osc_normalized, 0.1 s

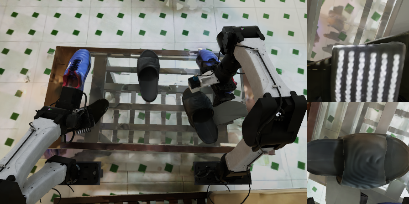R 268 -220 140, -29 21 -94, 93 30 -22, 94. L 187 260 29, 19 6 -98, 27 -96 -1, 77. Camera -7 -10 850, 32 -1 -95, 0 -100 1

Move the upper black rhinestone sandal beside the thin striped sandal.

[0.000, 0.000, 0.000, 0.000, 0.000, 0.000, -1.00, -0.003, 0.000, -0.002, 0.008, 0.005, 0.002, -0.42]
